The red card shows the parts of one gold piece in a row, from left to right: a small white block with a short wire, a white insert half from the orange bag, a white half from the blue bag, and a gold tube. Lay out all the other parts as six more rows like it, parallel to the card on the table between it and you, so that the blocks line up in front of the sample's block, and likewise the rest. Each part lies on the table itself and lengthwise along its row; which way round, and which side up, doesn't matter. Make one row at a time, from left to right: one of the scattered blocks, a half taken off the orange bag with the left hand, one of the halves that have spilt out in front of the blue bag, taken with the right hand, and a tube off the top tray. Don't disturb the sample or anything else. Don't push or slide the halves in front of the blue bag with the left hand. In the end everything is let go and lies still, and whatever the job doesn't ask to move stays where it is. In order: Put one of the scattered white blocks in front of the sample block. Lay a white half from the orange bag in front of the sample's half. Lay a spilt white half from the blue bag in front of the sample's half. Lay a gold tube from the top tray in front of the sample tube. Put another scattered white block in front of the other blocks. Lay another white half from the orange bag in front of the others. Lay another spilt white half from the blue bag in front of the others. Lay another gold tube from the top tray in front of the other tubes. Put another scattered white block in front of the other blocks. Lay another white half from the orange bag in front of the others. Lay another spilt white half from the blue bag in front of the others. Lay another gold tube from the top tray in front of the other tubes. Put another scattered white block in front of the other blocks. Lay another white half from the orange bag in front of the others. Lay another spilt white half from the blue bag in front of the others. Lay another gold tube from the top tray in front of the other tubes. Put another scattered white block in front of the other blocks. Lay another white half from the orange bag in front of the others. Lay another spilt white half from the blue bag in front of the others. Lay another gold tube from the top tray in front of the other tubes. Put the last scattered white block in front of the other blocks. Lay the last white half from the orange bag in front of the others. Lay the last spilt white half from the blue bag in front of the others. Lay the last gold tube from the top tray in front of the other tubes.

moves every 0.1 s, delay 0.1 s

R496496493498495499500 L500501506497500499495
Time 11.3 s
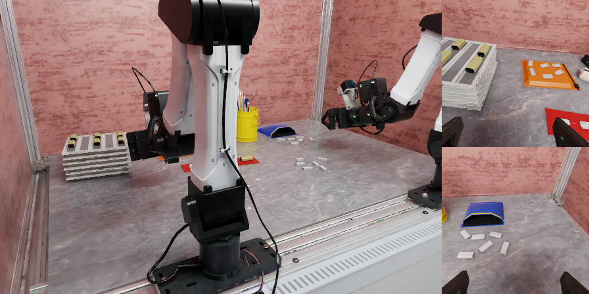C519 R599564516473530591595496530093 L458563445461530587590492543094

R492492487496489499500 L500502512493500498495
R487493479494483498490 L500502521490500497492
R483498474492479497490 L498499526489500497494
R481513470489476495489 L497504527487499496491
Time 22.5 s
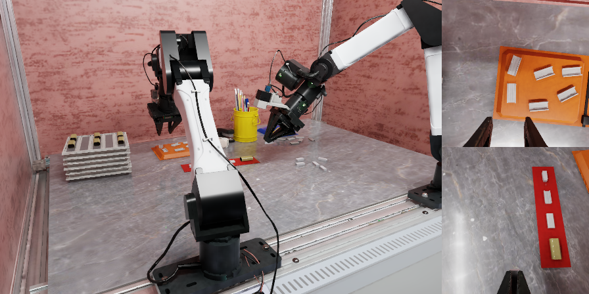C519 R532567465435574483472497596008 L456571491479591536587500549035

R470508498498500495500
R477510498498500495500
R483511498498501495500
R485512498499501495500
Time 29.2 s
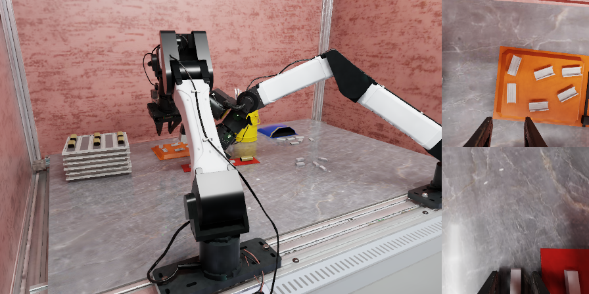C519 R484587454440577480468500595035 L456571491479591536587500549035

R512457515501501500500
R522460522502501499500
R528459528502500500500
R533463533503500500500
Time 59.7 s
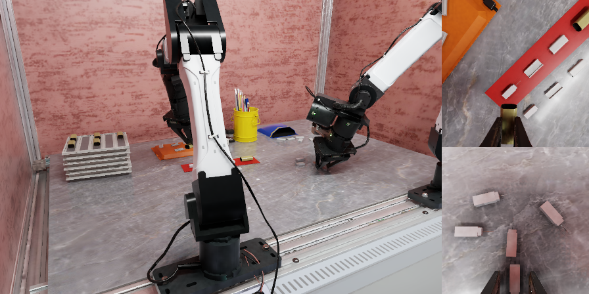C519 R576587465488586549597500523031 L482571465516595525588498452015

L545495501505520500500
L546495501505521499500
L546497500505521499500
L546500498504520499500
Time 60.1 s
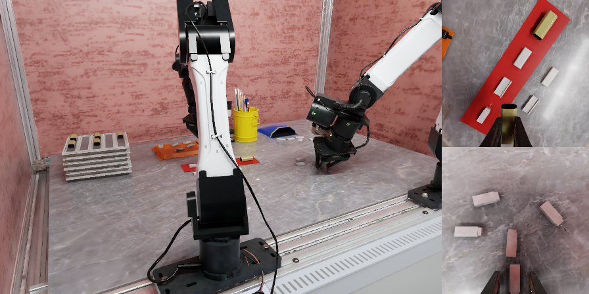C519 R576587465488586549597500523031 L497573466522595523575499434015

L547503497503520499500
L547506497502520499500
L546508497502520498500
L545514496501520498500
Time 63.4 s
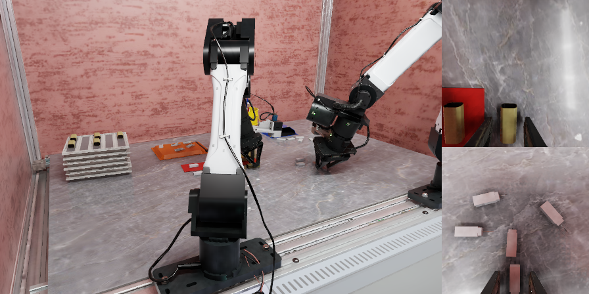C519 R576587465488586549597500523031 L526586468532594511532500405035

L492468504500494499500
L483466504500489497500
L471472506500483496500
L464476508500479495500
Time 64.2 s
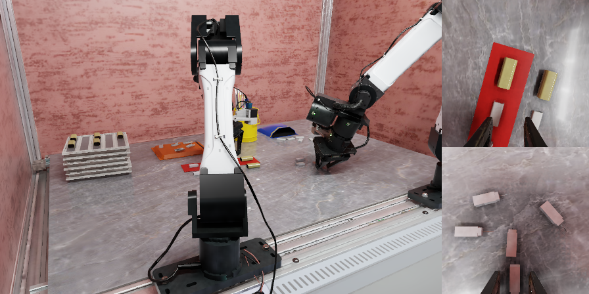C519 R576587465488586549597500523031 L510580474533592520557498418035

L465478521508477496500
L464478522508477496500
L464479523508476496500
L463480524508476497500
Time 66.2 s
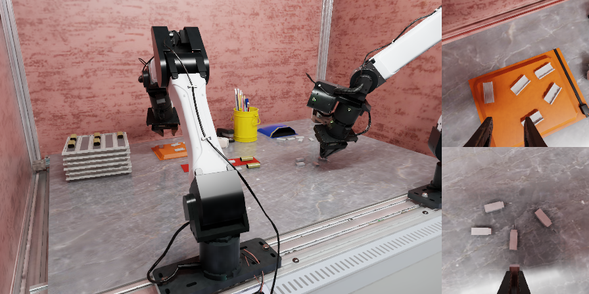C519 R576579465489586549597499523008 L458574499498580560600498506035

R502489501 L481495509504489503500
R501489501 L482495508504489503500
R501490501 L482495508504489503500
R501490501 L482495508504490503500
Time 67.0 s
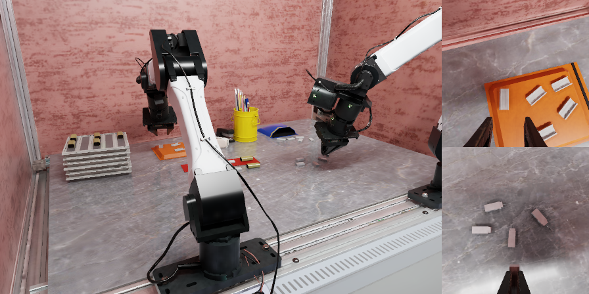C519 R577576465490587549597499523008 L453574501491578561598498517035

R499494501 L492496504502496503500
R499496500 L492496504502496503500
L494497503502497503500
L496497503502498502500
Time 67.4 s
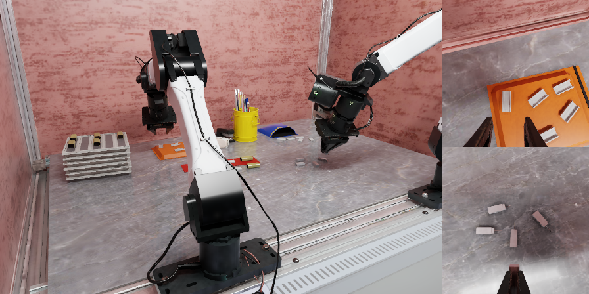C519 R576575465488586549597500524008 L452573501489578562598499519035

L498498502
hold
hold
L501502499
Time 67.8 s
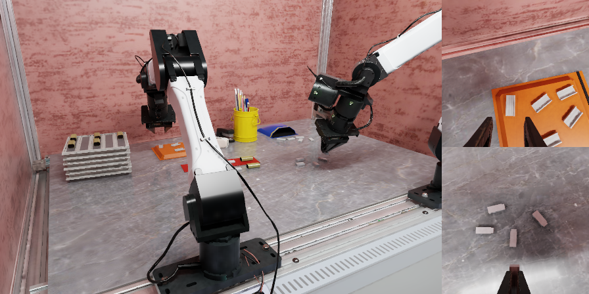C519 R576575465488586549597500524008 L450572502486576563598500521035

L501502499
L502502499
L501502499
L501502499
L501502499
L501502498
R492501498500495500500 L501502498
R483501496500489500500 L501502498
R470501493500483500500
R460502492500479501500
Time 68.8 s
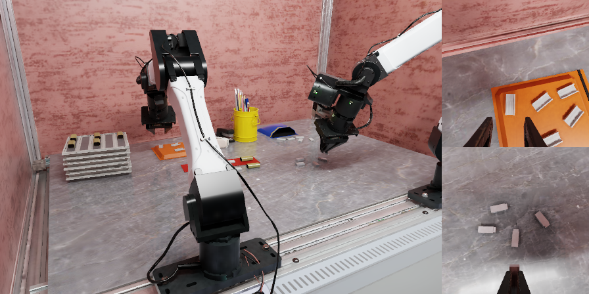C519 R575574465486586549596499528008 L451573502486577563598500521035

R454505490500477500500
R454506490500476500500
R453506489500476500500 L500498501
R452505489500475501500 L500497501
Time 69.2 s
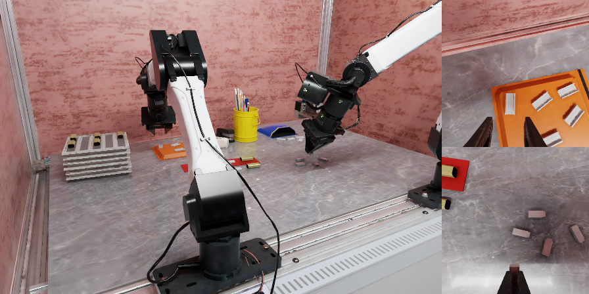C519 R563574463477586545588499547008 L451573502487577563598500521035

R452505488500475501500 L500497501
R452506488500475501500 L500497501
R452506487500475501500 L500497501
R452506487500475501500 L500498501
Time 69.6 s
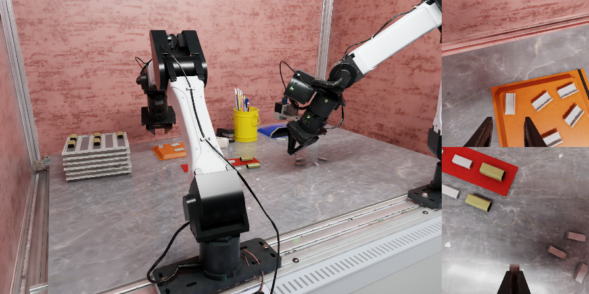C519 R550575460467586538575499566008 L451573502487577563598500521035

R452506486500474501500 L499498501
R452506486500474501500 L499498501
R453507485500474501500 L500497501
R453507484500474500500 L500497501
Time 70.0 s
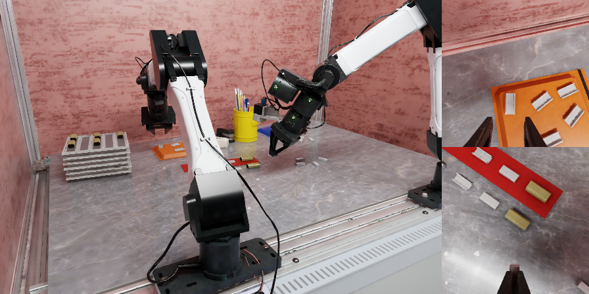C519 R536575458459586530558499582008 L451573502487577563598500521035

R454508483500474500500 L500497501
R454509482500474500500 L499498500
R458511481499474499500 L499498501
R459513480499474498500 L500498501
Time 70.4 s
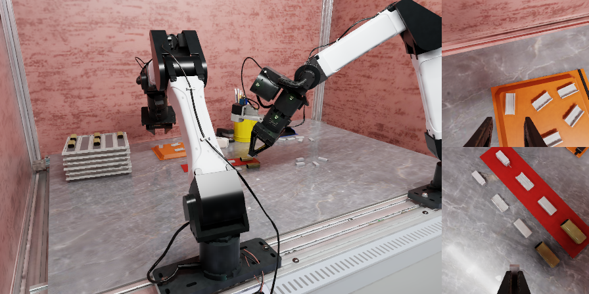C519 R520574455451585520535499594008 L451573502487577563598500521035

R460514478499474498500 L500498501
R461514477499474497500
R462516476498473497500
R462517476498473497500
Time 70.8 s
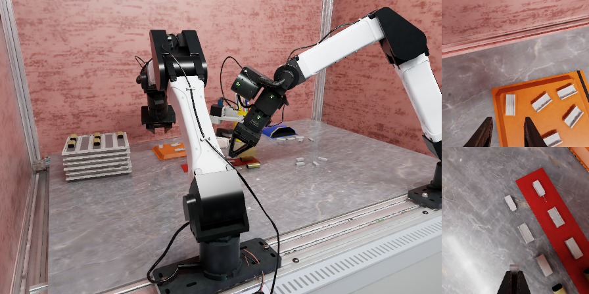C519 R507574452447584510516498599008 L450573502486576563598500521035

R464520476498473496500
R468522476498474495500
R481522478498480495500
R486525480498482495500
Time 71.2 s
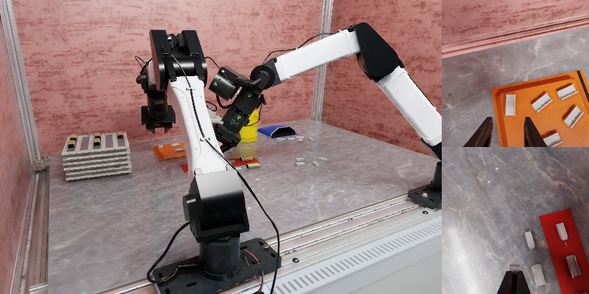C519 R493574449446584499493497600008 L450573502486576563598500521035

R489527482498483495500
R485527484497484496500
R492531486497486496500
R499532489497488495500
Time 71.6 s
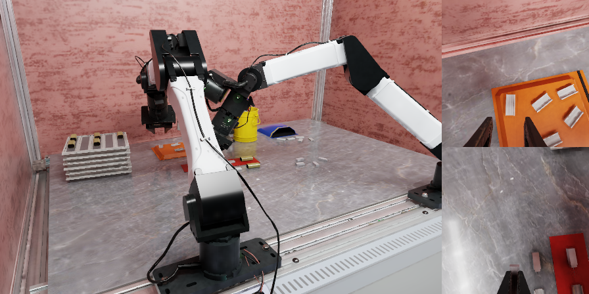C519 R487576447447584492479496598008 L450573502486576563598500521035

R503531491497490495500
R501525493497493497500
R502523495497495497500
R502522497497497498500
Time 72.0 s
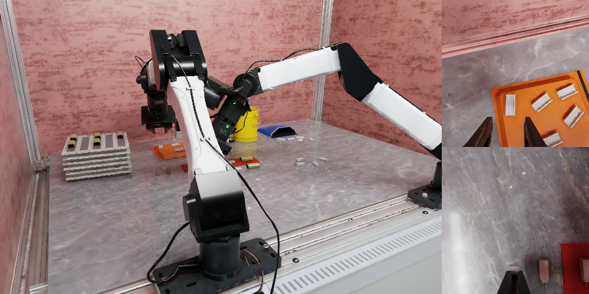C519 R487580445450586488471496596008 L450573502486576563598500521035

R503524500497497498500
R503525502497498497500
R503526503496498497500
R503526501496499497500
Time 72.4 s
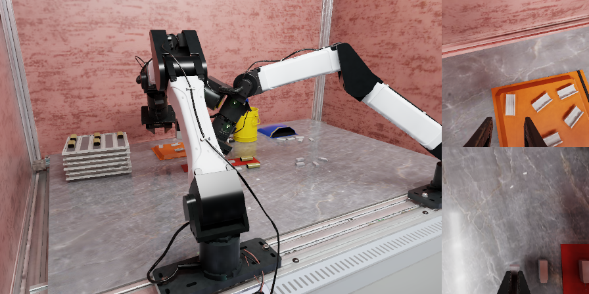C519 R487580446450586488470496595008 L451573502486577563598500521035

R503524499496499498500
R502521497497499498500
R502520496497499498500
R501519496497499498500
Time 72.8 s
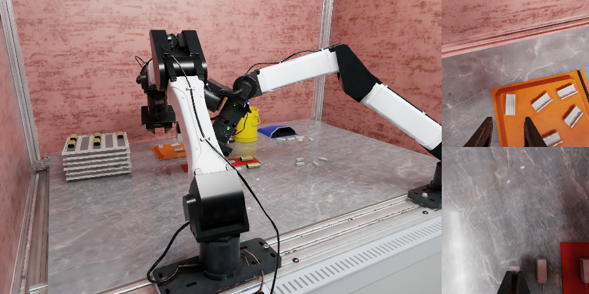C519 R487582447450586488470496595008 L451573502486577563598500521035

R501519496497499498500
R502519497497499498500
R503517497498499498500
R502510499
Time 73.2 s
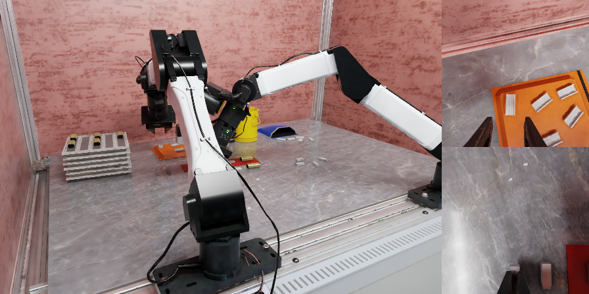C519 R488586446452586485469499595008 L451573502486577563598500521035

hold
R498497501
R498497501
R499497501
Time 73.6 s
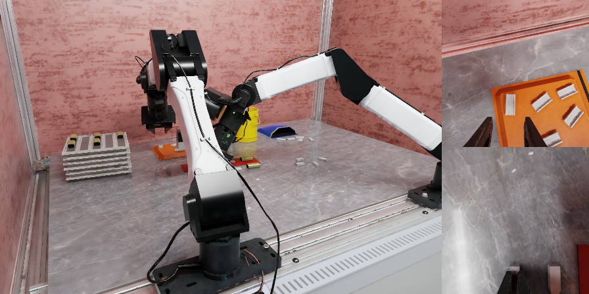C519 R488587445452586485469500595008 L451573502486577563598500521035

R499498501
R499498501
R499498501
R499498501
R499498501
R499498500
R499497500500500500522
R499496500500500500522
R499485500500500500514
R502477500
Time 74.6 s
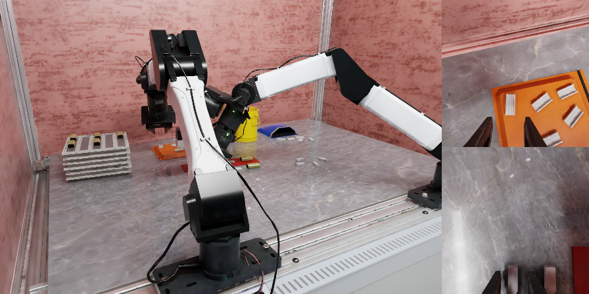C519 R487585446451586485469499595029 L451573502486577563598500521035

R513475505499506497500
R523477510499512496500
R537483516499519494500
R540476522501524496500
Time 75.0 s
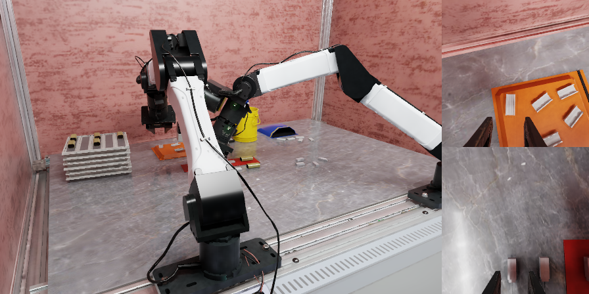C519 R490583447453587486473501596029 L451573502486577563598500521035

R535471527502527499500
R531471529503528501500
R532478530503529501500
R535484529502529499500
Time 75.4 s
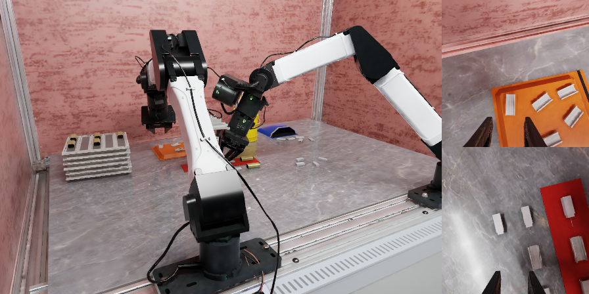C519 R504579455457590499499501600029 L451573502486577563598500521035

R536486529502530499500
R536485529502530500500
R537485529502529500500
R537484530501529500500
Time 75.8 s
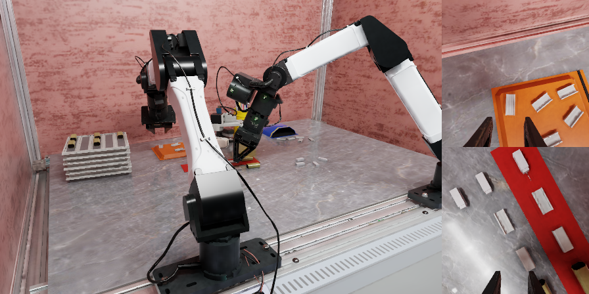C519 R515580461461592508522501597029 L451573502486577563598500521035

R536485531501529500500
R537486531501529499500
R538488530501529498500
R539489530500529498500
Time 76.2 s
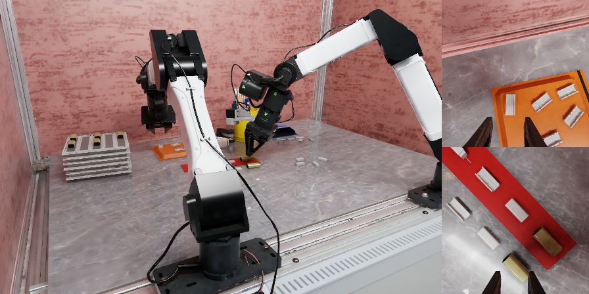C519 R524578470466593516547501588029 L451573502486577563598500521035

R541490529499529497500
R543491529499529496500
R543491529499528496500
R543491529499528496500
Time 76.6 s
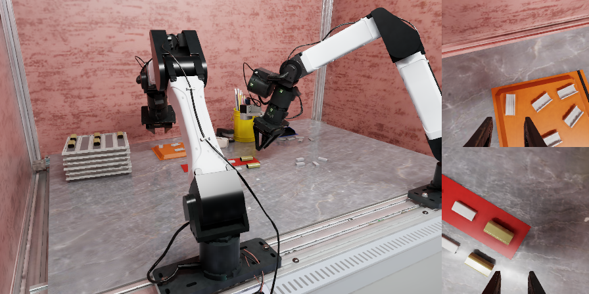C519 R534578481473594523569502573029 L451573502486577563598500521035

R543491529498528496500
R542491529498528496500
R540490529498528496500 L500504503
R537488530499528497500 L501508506
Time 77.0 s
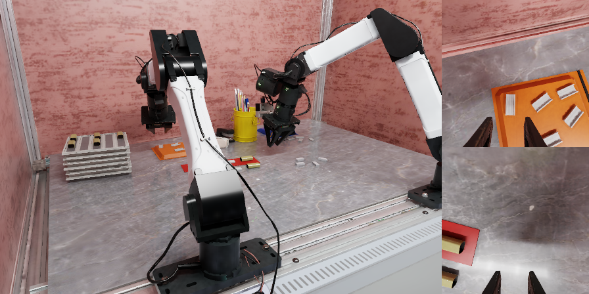C519 R545578491483595524586502552029 L451573502486577563598500521035

R534489532499528497500 L501511508
R535493531498528496500 L502516509
R536498531496528495500 L503520508
R537503529495527494500 L505520509
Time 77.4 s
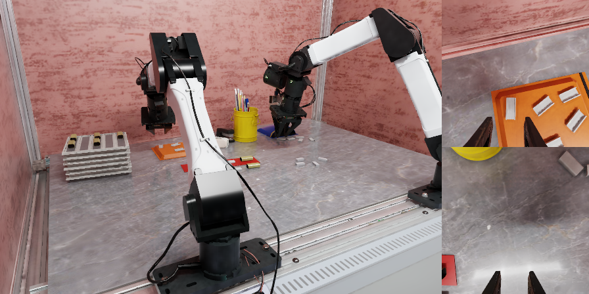C519 R553575502488596527596504527029 L450574503486577563598500521035

R537504528494527494500 L504517510500499500500
R537503527495527494500 L502515511
R535501525495526495500 L501513510
R532500521495524495500 L500512508
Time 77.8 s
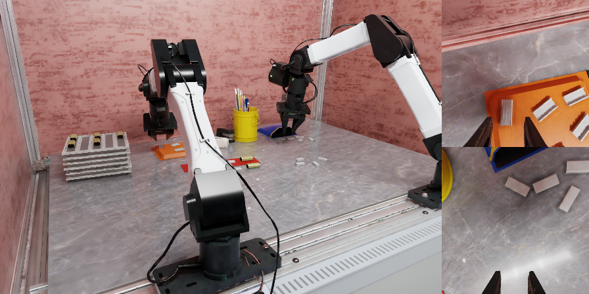C519 R561575514495597524600505501029 L451579504487578561598500521035

R528501515495520495500 L500510506
R524502510495518495500 L500510506
R522502505495516495500 L499510505
R519502504496514495500 L499511504
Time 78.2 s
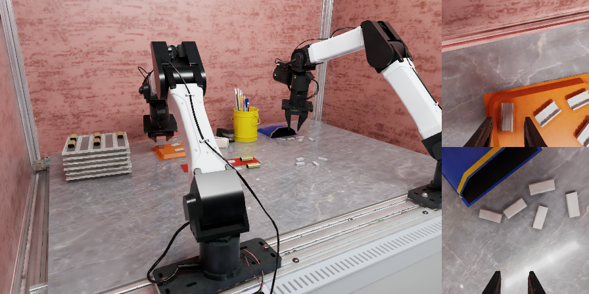C519 R566575522499598522598505482029 L451581505486577562598500522035

R518501502496512495500 L499512504
R516501501496511495500 L499511503
R516501500497510496500 L498511503
R515502500497509496500 L496511504
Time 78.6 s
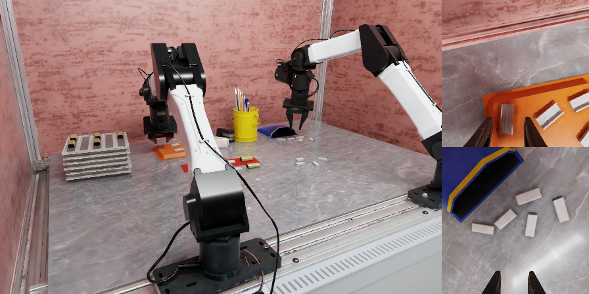C519 R569575525501598520596504471029 L451582506486577562598500522035

R515502500497509496500 L495511504
R514502501497508496500 L496511504
R512502498497506496500 L497508505
R510502495497505496500 L497505505
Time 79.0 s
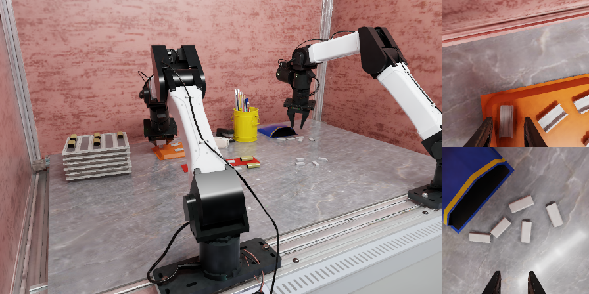C519 R570575527502598519594505465029 L451584506486578561598500522035

R509501493497503496500 L497503505
R508501493497503496500 L497504504
R507501494498502496500 L497504503
R507502494498502496500 L498504503
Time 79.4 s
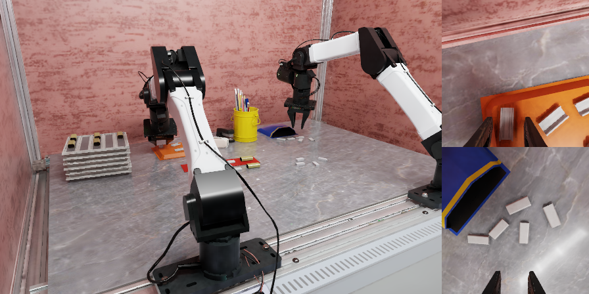C519 R571575527503598518593504463029 L450584506486577562598500522035

R507502495498502496500 L498503501
R506502496499501496500 L498501501
R504501498
hold
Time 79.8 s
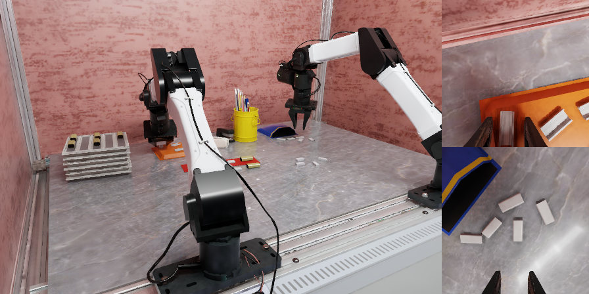C519 R573575526506599516592501462029 L450585507486577562598500522035

hold
hold
hold
hold
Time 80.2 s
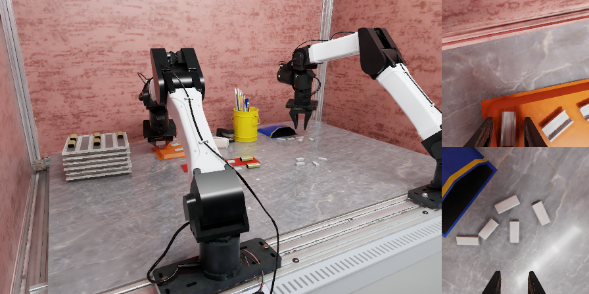C519 R573575526507598516592499461029 L450585507486577562598500522035

hold
L501501500500500500473
L501503499500500500473
L501503499500500500485
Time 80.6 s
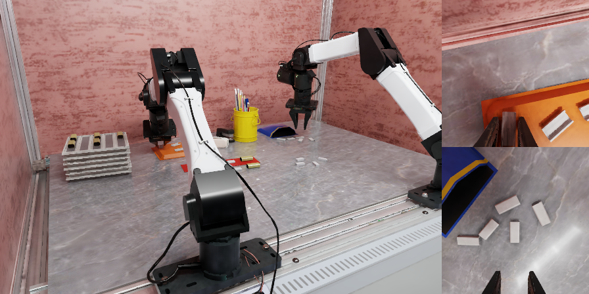C519 R573575526507598516592500461029 L450585507486577562598500522018

L501504499
R501506504 L502504498
R502511508 L502504498
R503515510 L502496497499500499504
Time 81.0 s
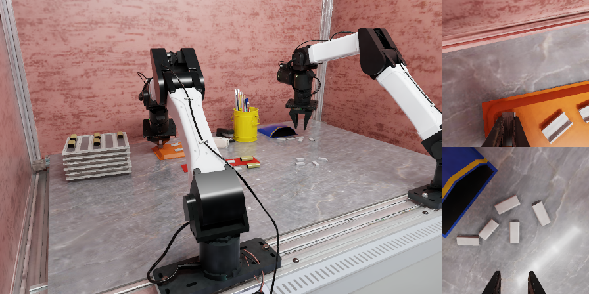C519 R573576526508598516592499461029 L449585507485576563598501522013

R503517512 L502488497
R504515513 L502480497
R503513511 L502474498
R501511509 L501470498
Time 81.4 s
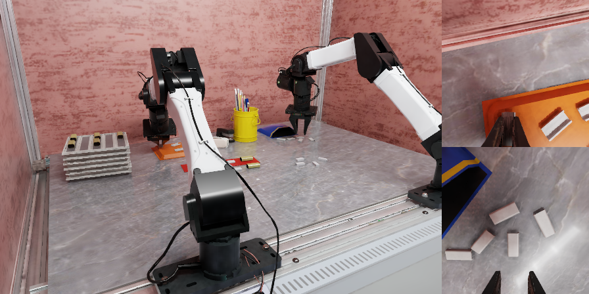C519 R574581528509599515592498461029 L449584507486577562598500522013

R501508506 L502475497
R501510503 L502477496
R502511502 L502476496
R503513501 L502472498
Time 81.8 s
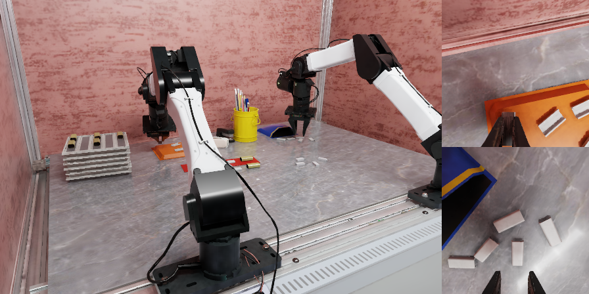C519 R574583530507598517592500461029 L450581507486578561598500522013

R504514500 L501471499
R504515499 L501473498
R504515499 L502474498
R504514499 L502476497
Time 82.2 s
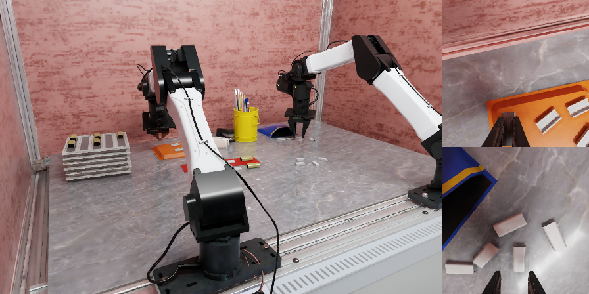C519 R574585530507598517592500461029 L449579507486578561598500522013

R504511500 L502477497
R504509500 L501476498
R504507499 L501476499
R504507499 L501476499
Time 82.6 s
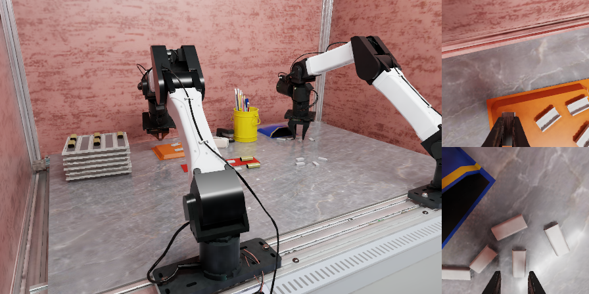C519 R574586531507598517592500461029 L450579507486578561598500522013

R504507498 L501476500
R504507498 L500478500
R503505498 L500484501
R501502500 L500493501
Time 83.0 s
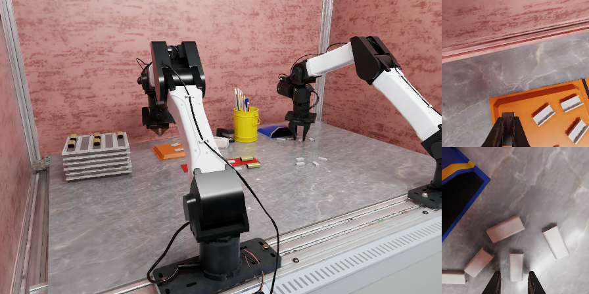C519 R575588530508598516592499461029 L450572507486577562598500522013

L500502500
L501506499
L501507499
L501506500
